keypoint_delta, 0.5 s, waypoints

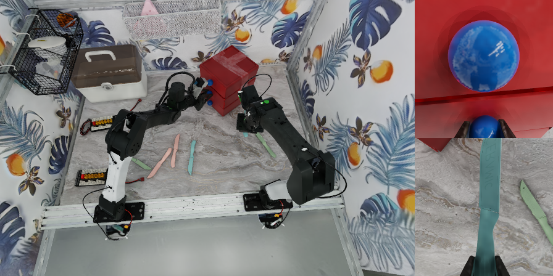R 155 765 437, -3 96 28, 99 6 -10, 18. L 2 789 637, 81 24 54, 55 2 -83, 28. Camera 909, -1 89 45, 100 1 0

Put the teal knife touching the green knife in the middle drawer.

R558438473513510460487506472 L572499444410500606406504554
